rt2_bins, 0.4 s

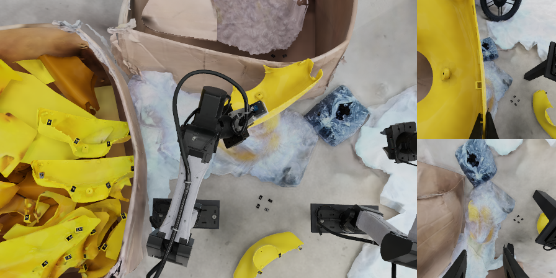R 237 -297 528, 22 9 -97, -95 -21 -23, 39. L 263 95 575, 26 -68 -68, -92 -40 5, 2. Camera 58 195 1504, 17 1 -99, 3 -100 0

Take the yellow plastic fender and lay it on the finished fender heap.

0 128 128 128 128 128 128 144 129 134 135 126 127 133 255
